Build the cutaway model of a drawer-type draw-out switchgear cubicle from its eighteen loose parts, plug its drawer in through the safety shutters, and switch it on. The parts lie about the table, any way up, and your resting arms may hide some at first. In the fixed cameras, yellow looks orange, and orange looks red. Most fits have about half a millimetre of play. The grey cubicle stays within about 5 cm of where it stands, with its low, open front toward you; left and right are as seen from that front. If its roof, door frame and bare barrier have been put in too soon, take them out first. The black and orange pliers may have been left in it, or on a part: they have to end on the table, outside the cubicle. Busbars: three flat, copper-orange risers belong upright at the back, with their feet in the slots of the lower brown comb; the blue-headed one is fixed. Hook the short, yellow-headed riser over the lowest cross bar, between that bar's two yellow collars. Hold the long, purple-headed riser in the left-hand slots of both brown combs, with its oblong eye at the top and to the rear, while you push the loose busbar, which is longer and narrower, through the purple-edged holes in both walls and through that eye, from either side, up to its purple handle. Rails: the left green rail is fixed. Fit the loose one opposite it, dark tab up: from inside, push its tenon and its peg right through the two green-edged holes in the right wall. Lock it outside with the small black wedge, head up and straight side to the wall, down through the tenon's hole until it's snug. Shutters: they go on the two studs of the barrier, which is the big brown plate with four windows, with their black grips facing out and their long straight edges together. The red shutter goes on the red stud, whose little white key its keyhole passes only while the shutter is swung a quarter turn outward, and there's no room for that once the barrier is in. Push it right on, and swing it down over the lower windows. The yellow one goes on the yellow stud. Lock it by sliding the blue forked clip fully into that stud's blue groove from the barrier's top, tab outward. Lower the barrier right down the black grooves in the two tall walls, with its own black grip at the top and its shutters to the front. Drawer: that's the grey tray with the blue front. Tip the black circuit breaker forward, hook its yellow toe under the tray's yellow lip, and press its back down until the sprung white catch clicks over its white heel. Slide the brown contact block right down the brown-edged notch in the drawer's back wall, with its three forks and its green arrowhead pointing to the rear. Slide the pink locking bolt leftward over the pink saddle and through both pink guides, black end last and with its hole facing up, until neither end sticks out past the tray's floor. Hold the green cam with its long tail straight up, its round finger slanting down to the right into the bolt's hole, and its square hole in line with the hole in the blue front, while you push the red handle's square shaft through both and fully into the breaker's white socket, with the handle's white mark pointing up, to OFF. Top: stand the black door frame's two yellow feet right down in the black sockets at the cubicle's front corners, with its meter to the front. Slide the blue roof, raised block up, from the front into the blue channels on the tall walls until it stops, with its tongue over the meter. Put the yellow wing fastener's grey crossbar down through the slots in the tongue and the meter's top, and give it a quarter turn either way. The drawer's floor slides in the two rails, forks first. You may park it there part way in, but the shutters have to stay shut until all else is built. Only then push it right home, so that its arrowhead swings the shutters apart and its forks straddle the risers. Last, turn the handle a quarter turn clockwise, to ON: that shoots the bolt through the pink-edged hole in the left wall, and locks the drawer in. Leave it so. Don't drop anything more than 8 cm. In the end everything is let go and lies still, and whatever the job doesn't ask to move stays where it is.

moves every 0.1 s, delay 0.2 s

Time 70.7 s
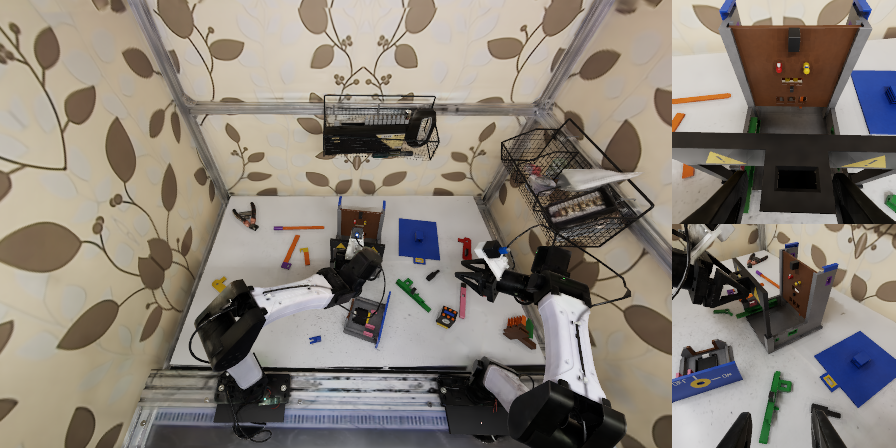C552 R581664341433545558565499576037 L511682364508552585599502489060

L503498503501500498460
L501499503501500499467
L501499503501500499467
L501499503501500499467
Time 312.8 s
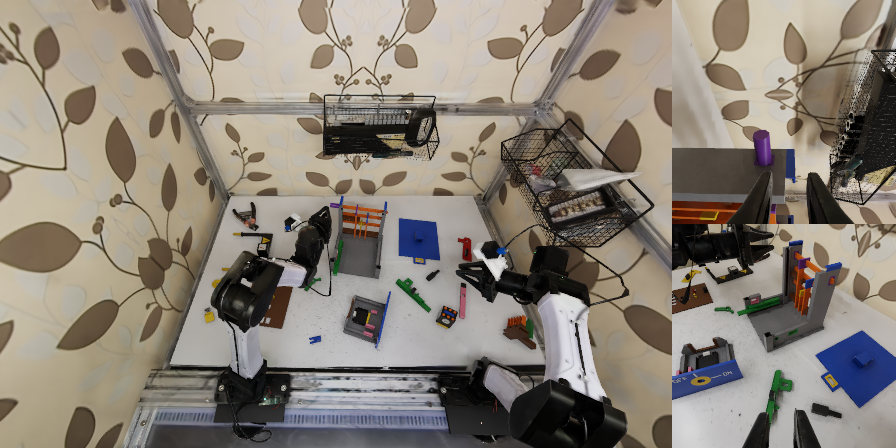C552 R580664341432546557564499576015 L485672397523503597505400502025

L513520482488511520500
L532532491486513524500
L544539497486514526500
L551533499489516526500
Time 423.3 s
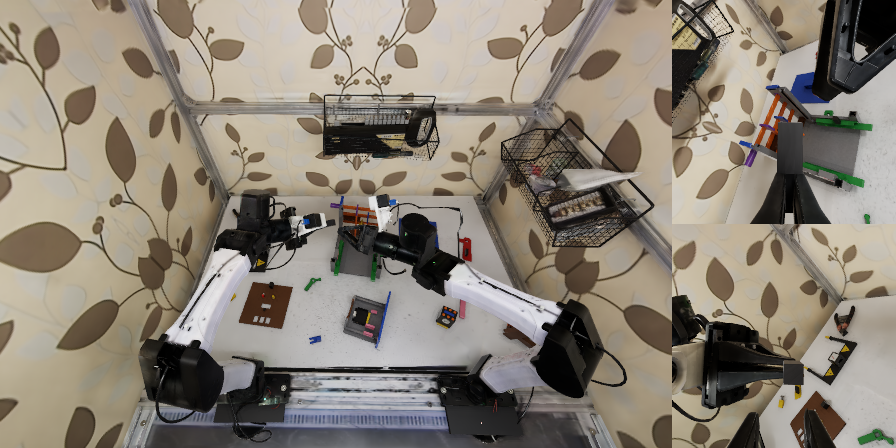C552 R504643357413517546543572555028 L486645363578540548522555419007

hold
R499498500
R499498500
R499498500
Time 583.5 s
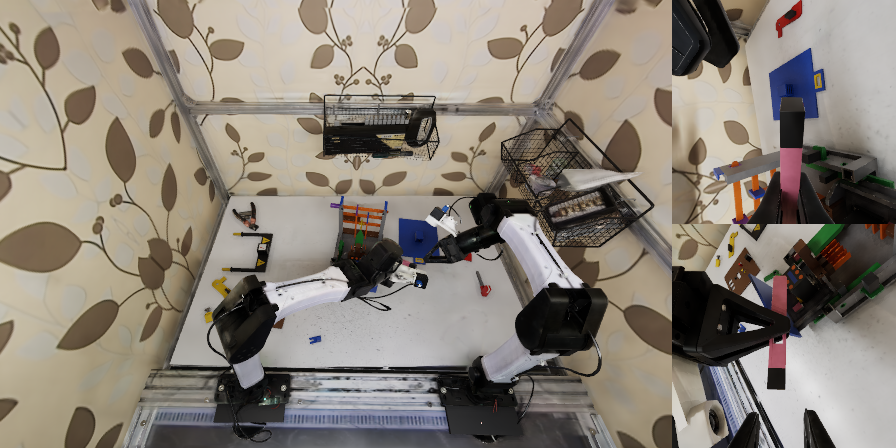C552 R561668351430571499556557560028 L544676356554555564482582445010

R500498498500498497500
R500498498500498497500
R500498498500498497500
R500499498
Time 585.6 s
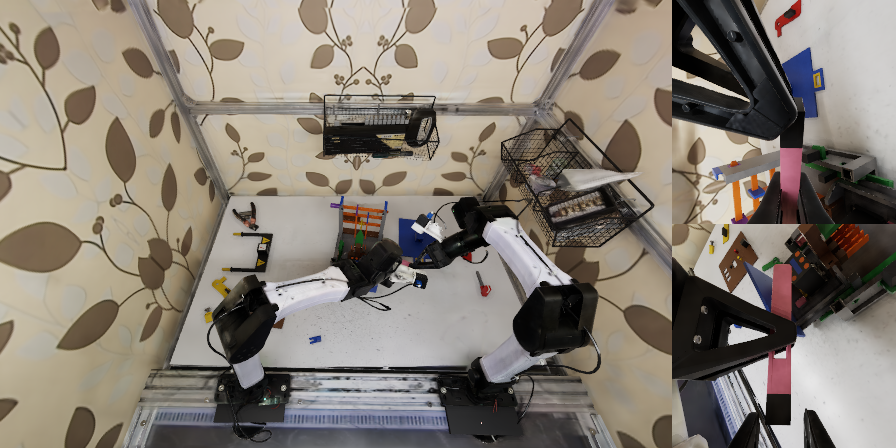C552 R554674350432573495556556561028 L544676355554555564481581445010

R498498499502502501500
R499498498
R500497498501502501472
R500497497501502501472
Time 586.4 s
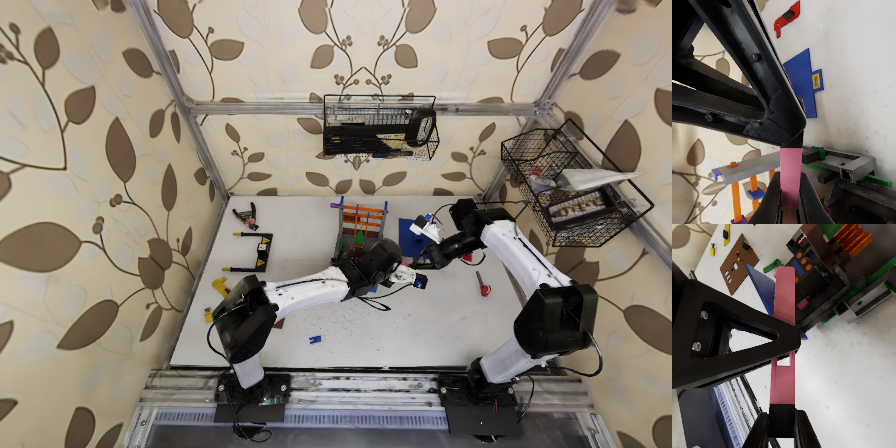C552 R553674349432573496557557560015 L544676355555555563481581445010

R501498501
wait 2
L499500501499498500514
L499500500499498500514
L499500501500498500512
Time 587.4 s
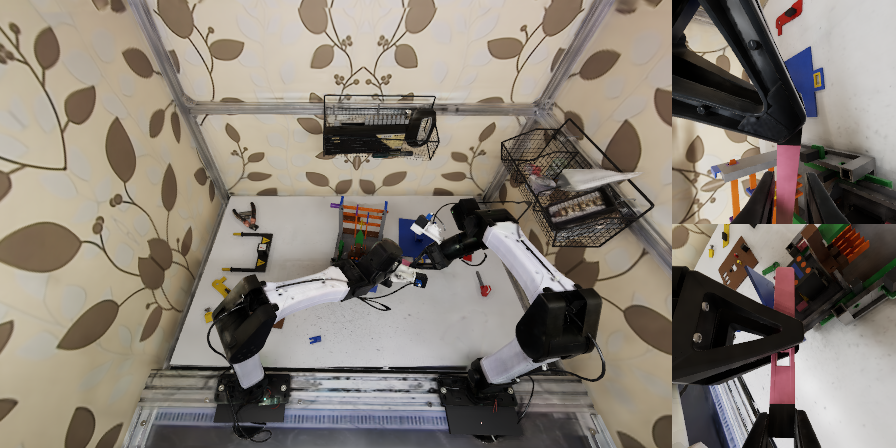C552 R553673349432573498556555562015 L543676356553555564483581444022

hold
L498502494499501501500
L495504489499502503500
L492500485499502503500
L489495480499502502500
L486484481500501500500
R499501501 L485478483501500499500
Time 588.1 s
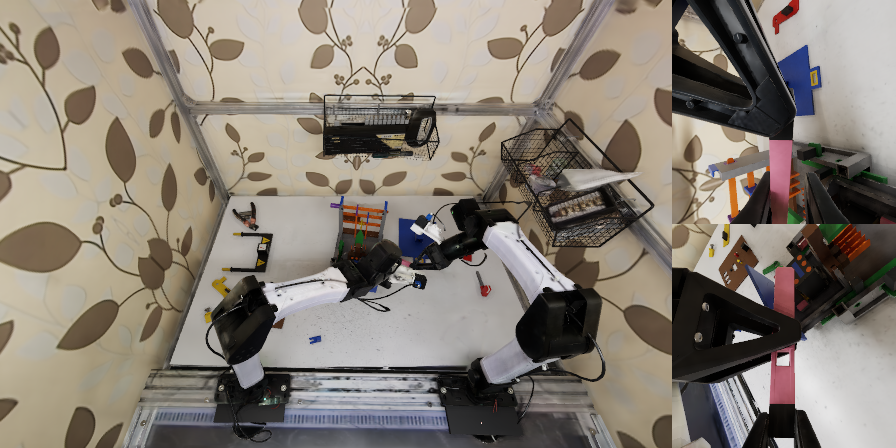C552 R553674349432573497556555561015 L542676354553556564481581444022

R499501502 L488484489
R499501502 L492493493
L495503495
L497507496
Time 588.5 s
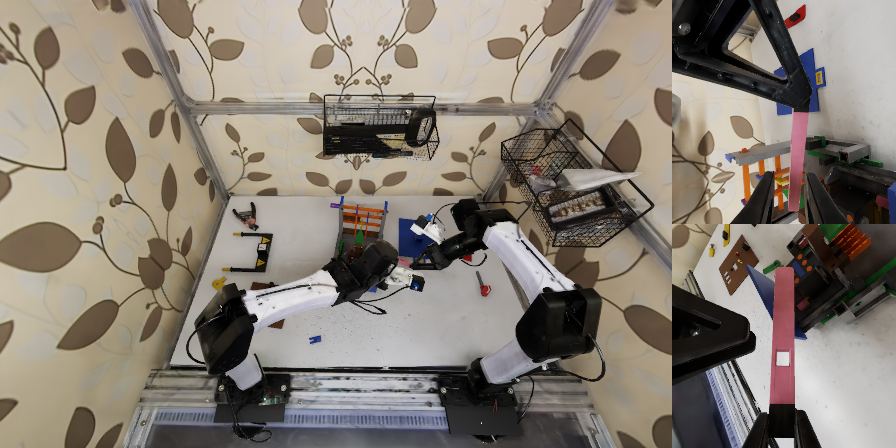C552 R553674349432573497556555561015 L539669350554553565483582446022

L497506496
L498505496
L499503496
L499500498
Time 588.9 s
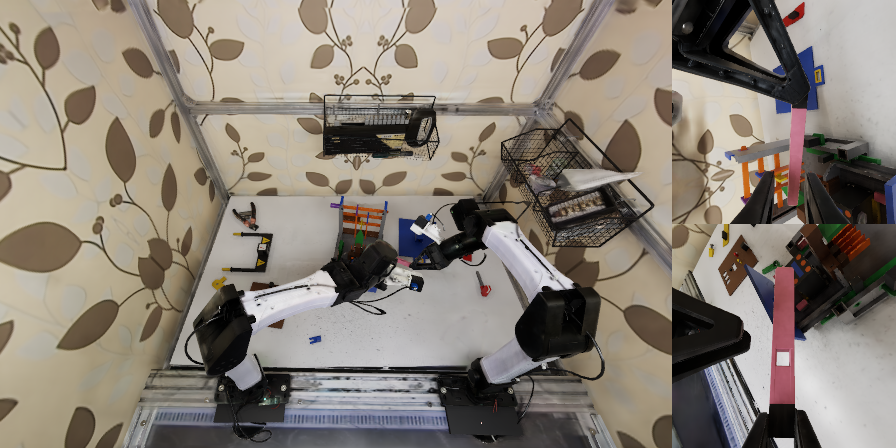C552 R553674349432573497556555561015 L538671350553555564482582445022

L500497499
L499497500
L500497500
hold
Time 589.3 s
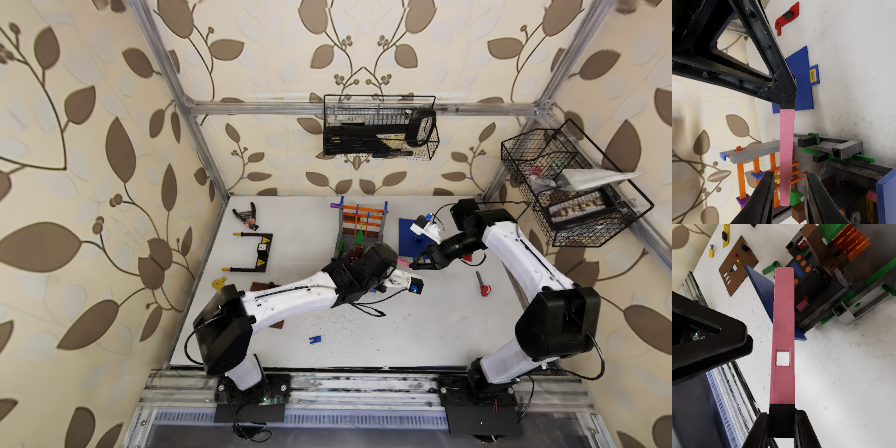C552 R553674349432573497556556561015 L538671349553555564482581445022

hold
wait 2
R498502501504497499490 L487499503496499499500
R496504503509494499490 L474497507493497498500
R494506505513491498490 L462496505490496496500
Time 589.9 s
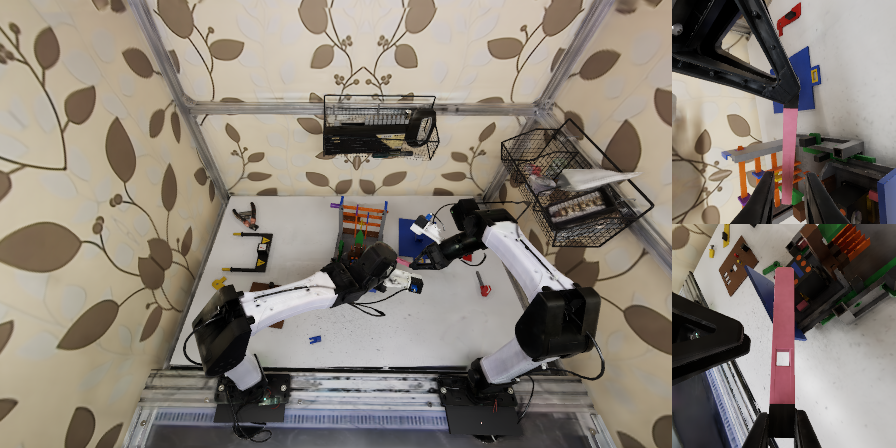C552 R553674350432573497556556561015 L538670349553555564482581445022

R492508504515489498490 L456497504487495495500
R492510503516487497490 L457500499485496495500
R493512503517487496490 L459504493484497495500
R493513504518487495490 L459507490483497495500
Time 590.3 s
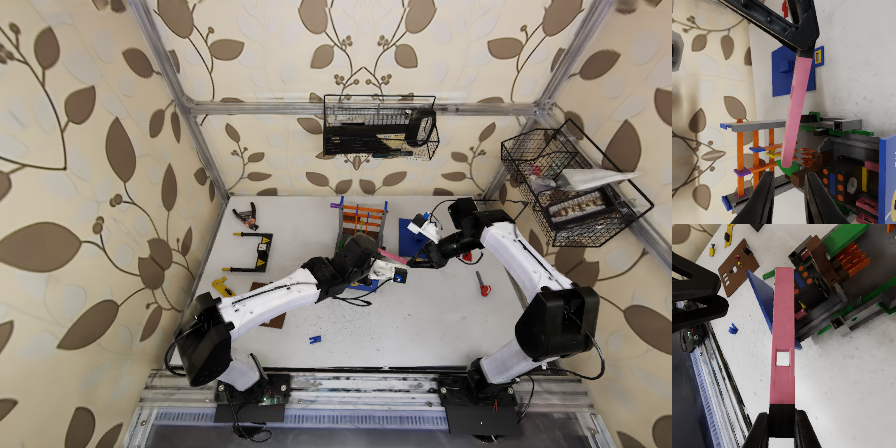C552 R551674351431572500552550569015 L526667352551557564490578438022

R493514504518487495490 L459508487482497495500
R493515504519487495490 L460507484481497494500
R494516505520487495490 L461508480481496493500
R494517505520488495490 L465509478481497493500
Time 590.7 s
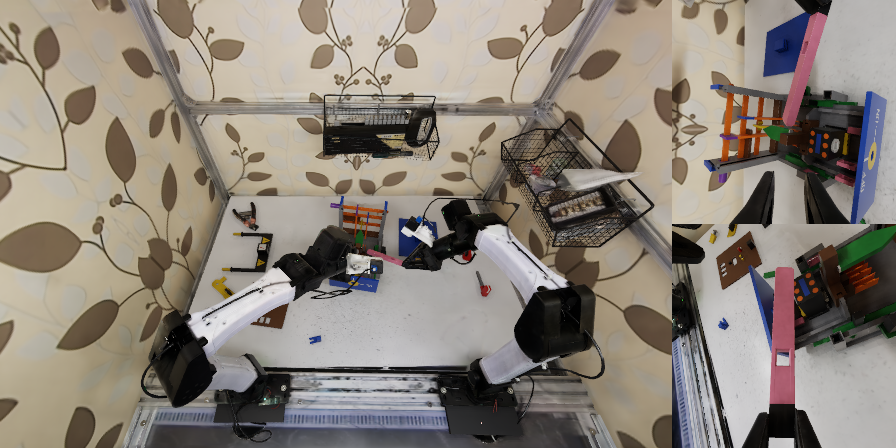C552 R548677352431573502543538582015 L509665352550563560501569427022

R493517506521488495490 L466510475481496492500
R493518506522488495490 L467509473481496491500
R494515506521489495490 L472510474482497491500
R494514505520489496490 L473507475482496489500
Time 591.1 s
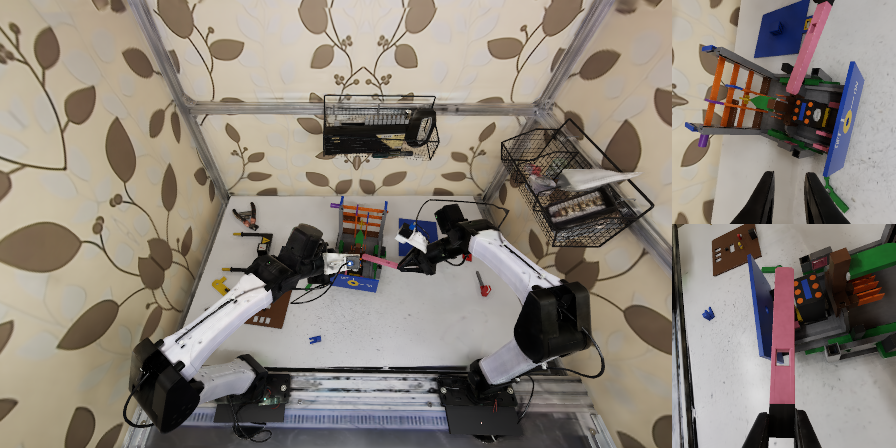C552 R545683353432574505534525591015 L495666348550567555513557419022

R494512506521490496490 L473506476481494486500
R494512505520490496490 L472504479481493483500
R495512504519491496490 L474500481483492480500
R497511504516493497490 L479496483485493478500
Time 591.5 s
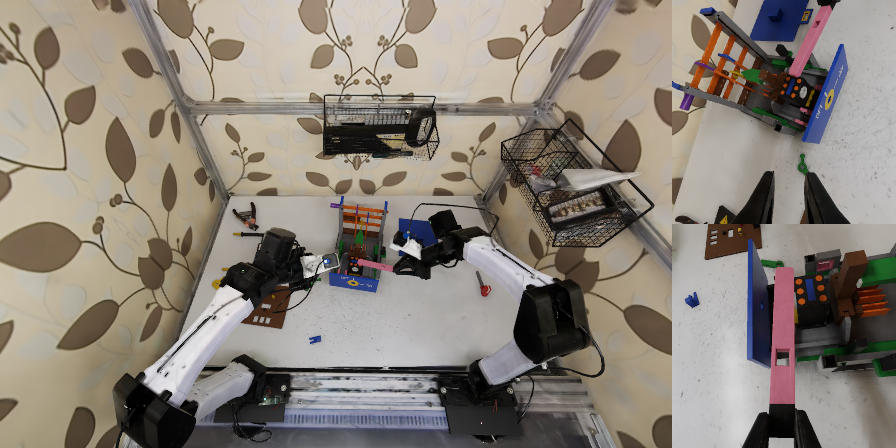C552 R543689353433574508525512596015 L482666343552567552529544415022

R499513504513495497490 L482494483486494477500
R500513503510497497490 L484492483487494476500
R500513503508498497490 L485491484488494476500
R500509502506499497490 L480495489490496477500
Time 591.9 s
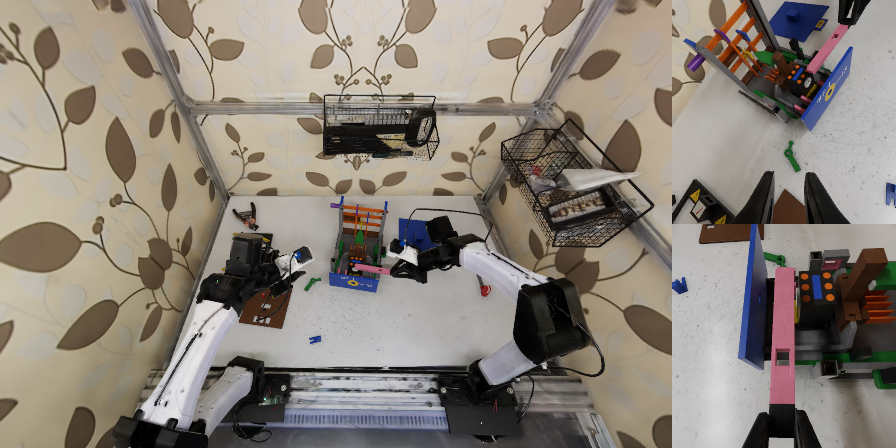C552 R542693354433573511520503598015 L471664341557562554549528417022

R500506501505499497490 L478499495491498480500
R501505501504499497490 L479503498493501483500
R501505499503499497490 L489503497495505486500
R501506499503499497490 L492500498498505488500
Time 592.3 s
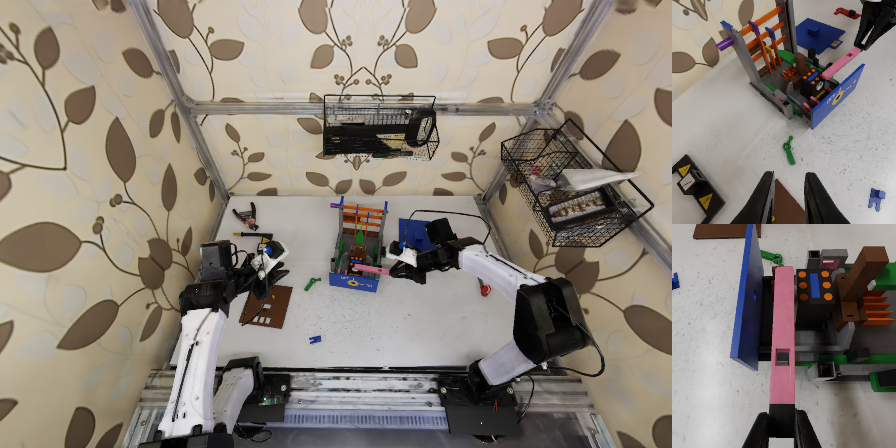C552 R541694354432572513520501598015 L460663340560555558563513423022

R501505499502499497490 L494495498501505489500
R501502499 L494492498503503490500
L496492499503503491500
L497492499503503492500
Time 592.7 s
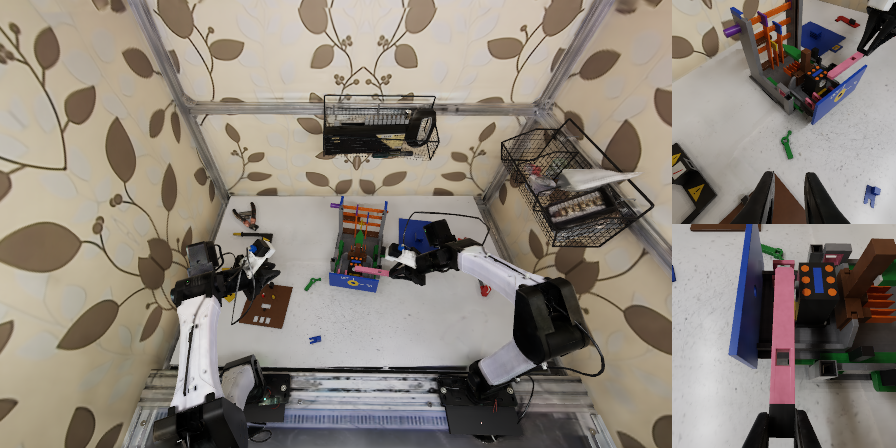C552 R542696354434574514519499598015 L454665341563553557565505424022

L497493500502503492500
L497493500502503492500
R500498500 L497493501502503492500
L498491501503503493500
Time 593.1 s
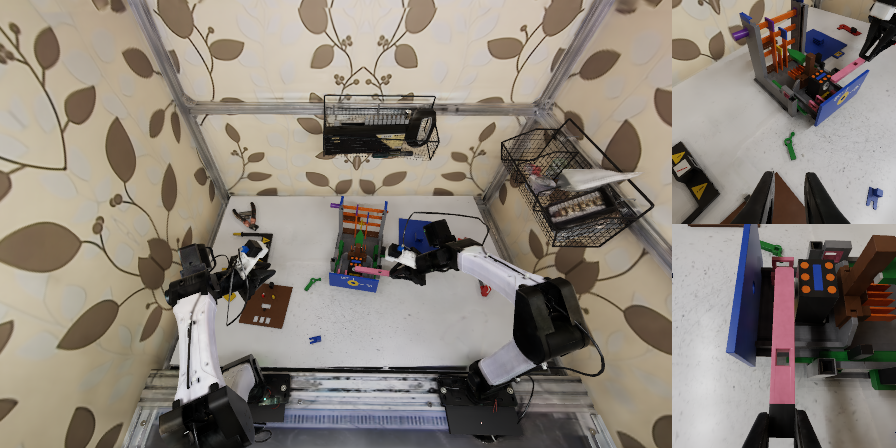C552 R542696354435574514519498598015 L451665341564550559566503425022

L500491501503503494500
L502490500503503495500
L503490500502503495500
L503491500502503495500
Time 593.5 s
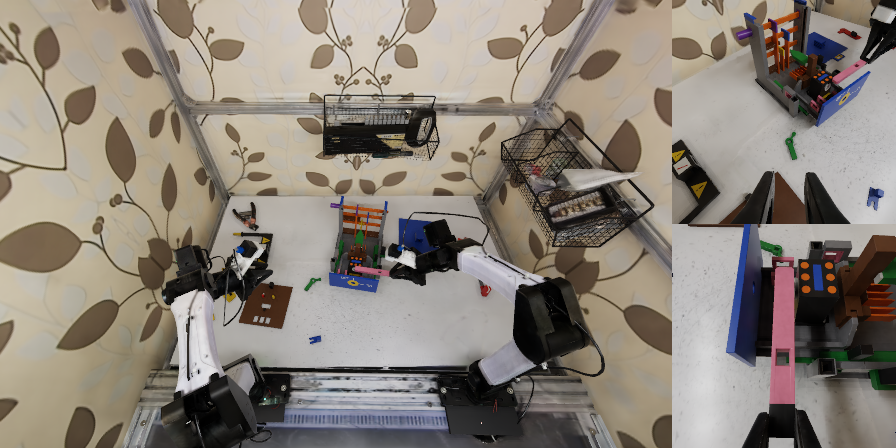C552 R542696354435574514519498598015 L450666341565548559566502425022

L503491500502503495500
L503491501502503495500
L503492501502502496500
L502495500501502497500
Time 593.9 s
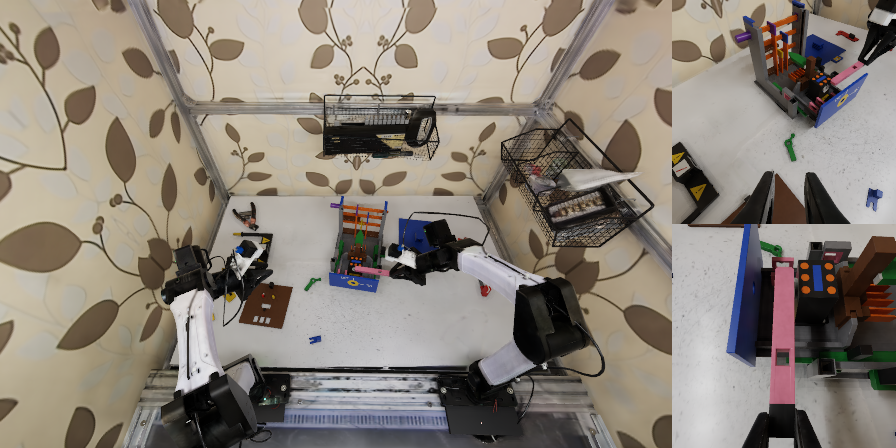C552 R542696354435574514519498598015 L450665341566547559565502424022

L501497499
hold
hold
hold
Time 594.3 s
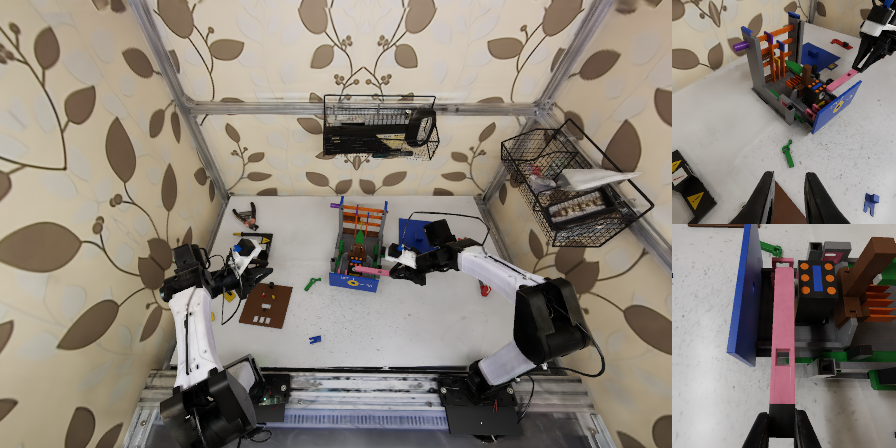C552 R542696354435574514519498598015 L451663341569544558564501423022

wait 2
R499502500
R499505500
R499506500
R499509500
R499512499
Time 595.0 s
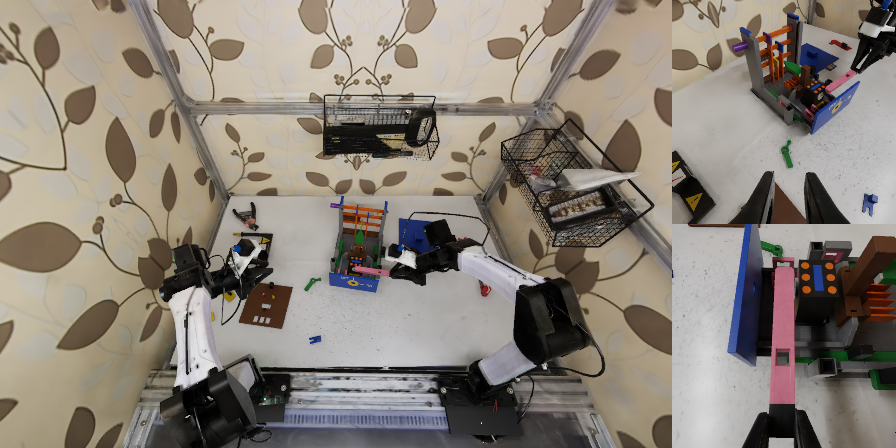C552 R542696354435574514519498598015 L451663341569544558564501423022

R499512500
R498513500500500501490
R498513501
R498513500
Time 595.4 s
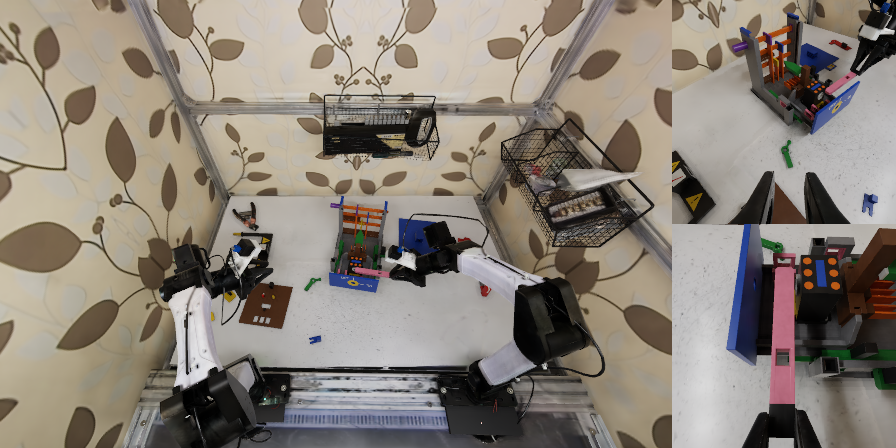C552 R542697354434574515519497598015 L451663341569544558564501423022

R498514500
R497516500
R497516500498500501490
R497517500497500501490
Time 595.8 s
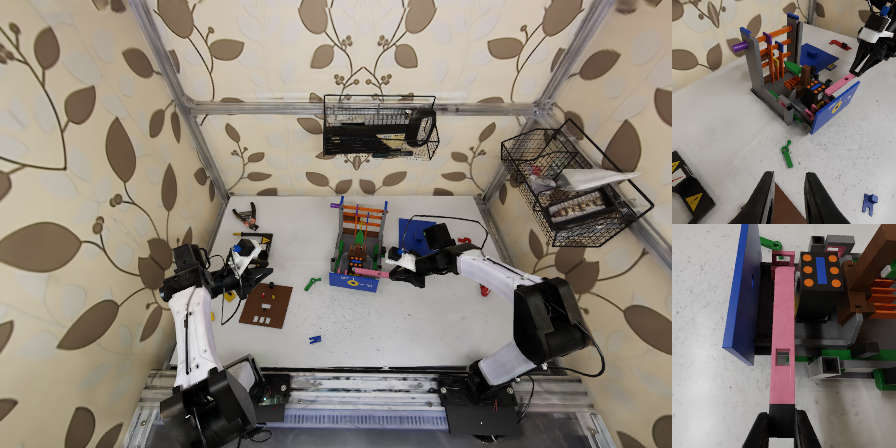C552 R542699354434574516519496598015 L451663341569544558564501423022

R497518500497500501490
R497518499497500501490
R497519498496500501490
R497519499496501500490
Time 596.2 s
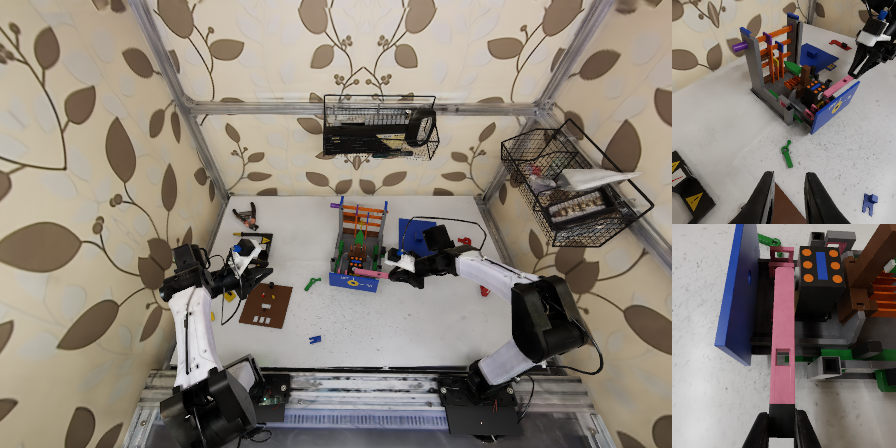C552 R542701354434573516519496598015 L451663341569544558564501423022

R497518499496501500490
R495518499496501500490
R493518500496501500490
R494517499496501500490
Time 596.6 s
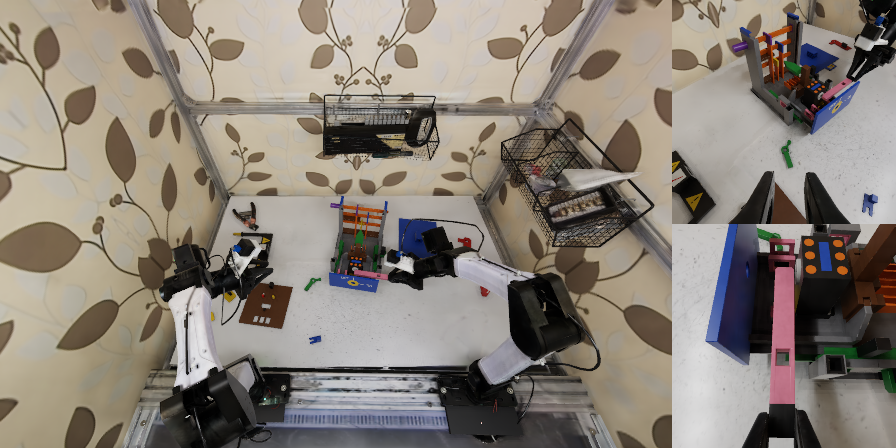C552 R541703354434573516519496598015 L451663341569544558564501423022

R493515499497501500490
R492513500
R492513500498500499490
R495513500
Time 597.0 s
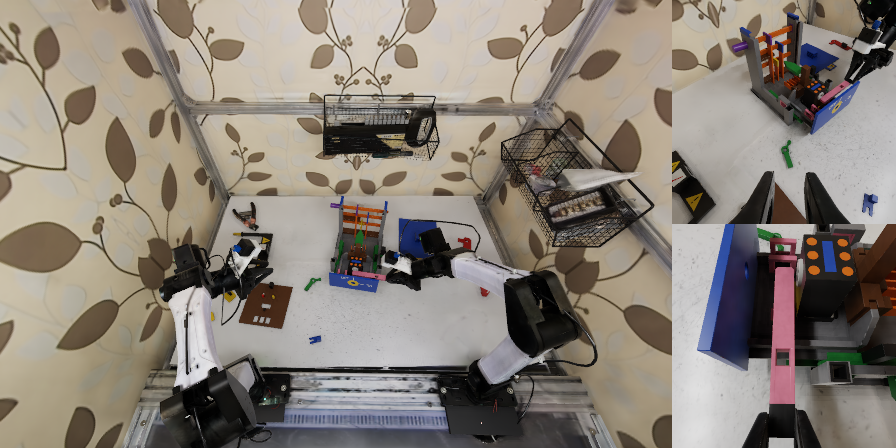C552 R539704354433573515518496598015 L451663341569544558564501423022

R498513501497501499490
R499512501497502499490
R499512501497502499490
R499511501497502499490
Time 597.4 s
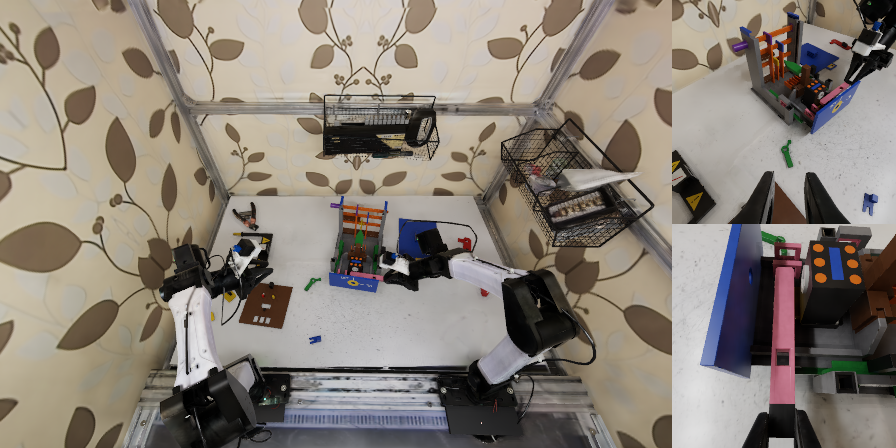C552 R538705354433573515517496598015 L451663341569544558564501423022

R500510500498501499490
R500507500
R501504500
R501502499
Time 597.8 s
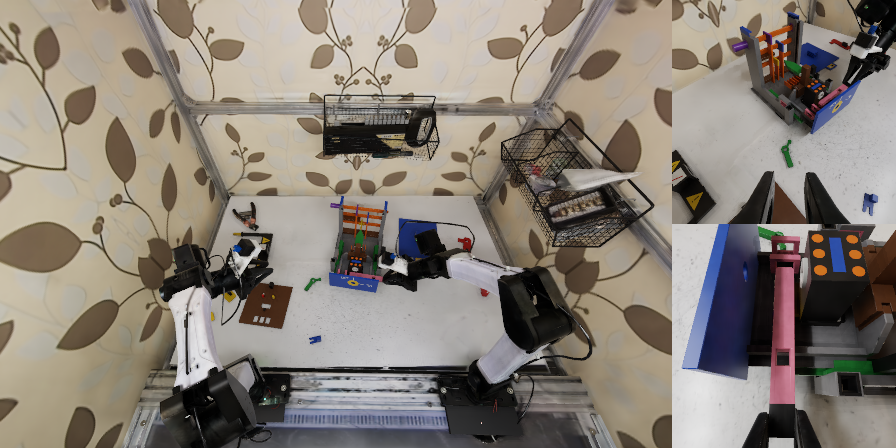C552 R538707354433573514518498598015 L451663341569544558564501423022

R501502499
hold
hold
hold
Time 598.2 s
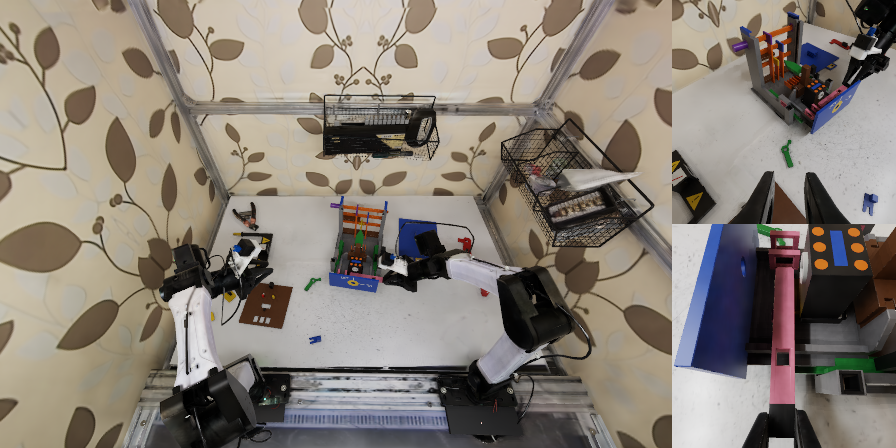C552 R538708354434573514518498598015 L451663341569544558564501423022

hold
R498500500
R497500500
R495500500
R495500501
R496500502
R497500502
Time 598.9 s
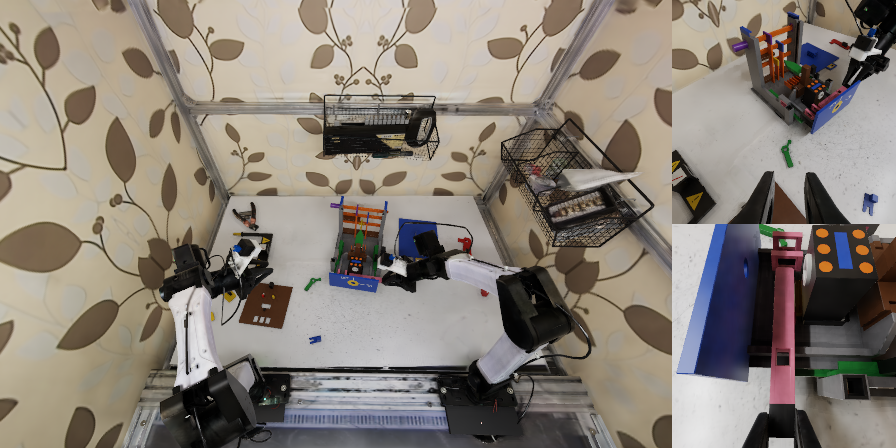C552 R537708354434574514518498598015 L451663341569544558564501423022

R498499503
R498499503
R498499503
R498499503
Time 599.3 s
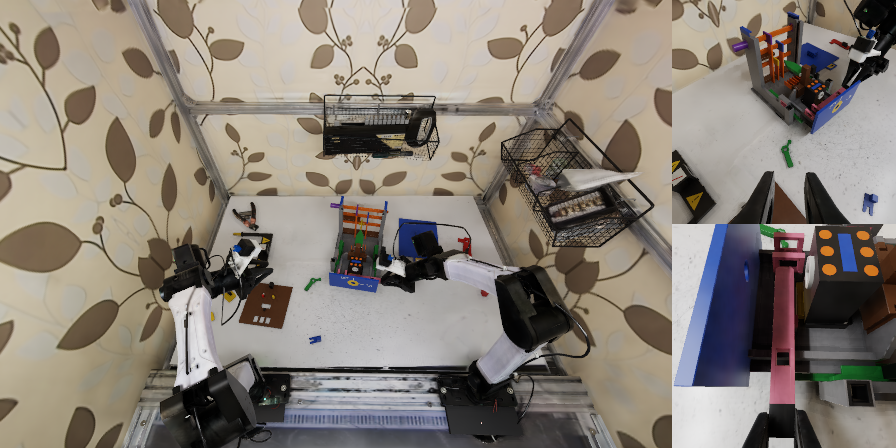C552 R536708354434574514518498598015 L451663341569544558564501423022

R498499502
R498499502
R498499502
R498499502
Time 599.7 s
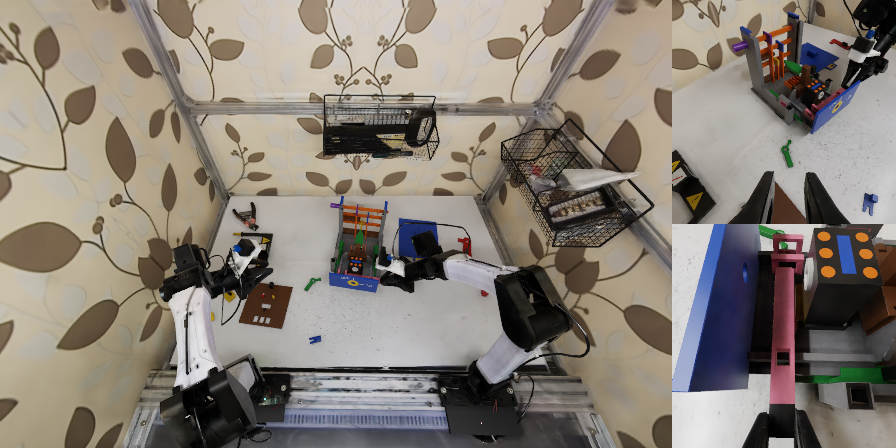C552 R536708354433573514518498598015 L451663341569544558564501423022

R498499502
R498499502
R499499501
R499499501
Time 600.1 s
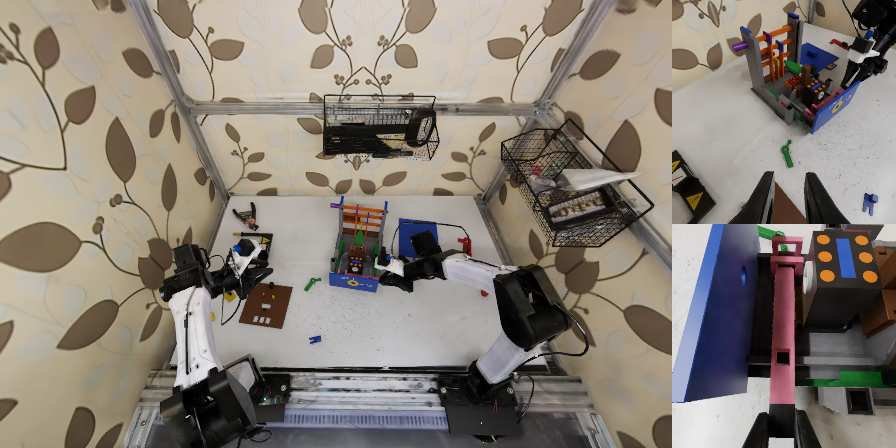C552 R535708354434574514518498598015 L451663341569544558564501423022

R499499501
R498499501
R496499501
R493499502
R492499502
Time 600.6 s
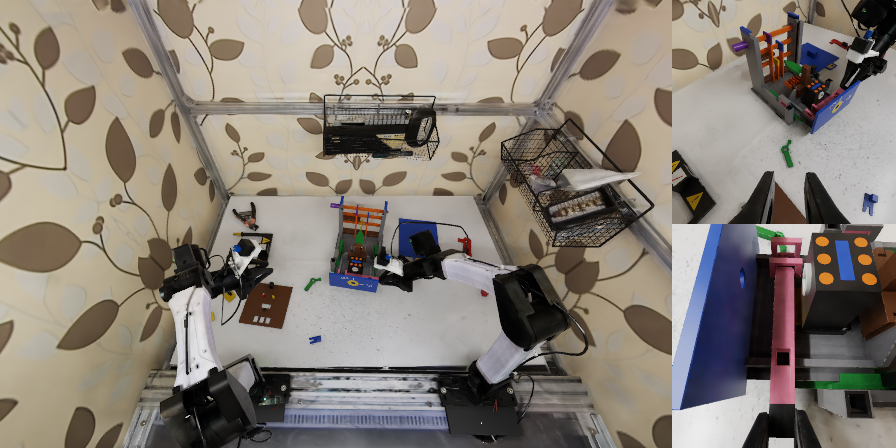C552 R535708355434574514518498598015 L451663341569544558564501423022

R491499502
R491499501
R492499501
R491499501
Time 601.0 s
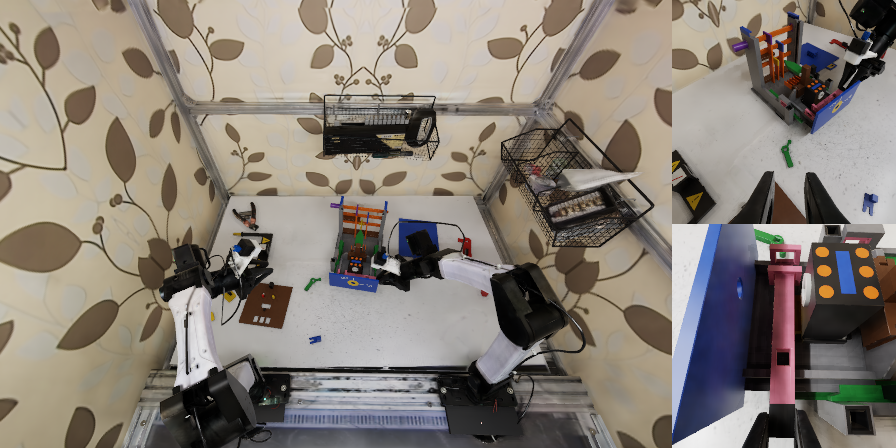C552 R532708355434574514518498598015 L451663341569544558564501423022

R491499502
R491499502
R491499502
R491499502
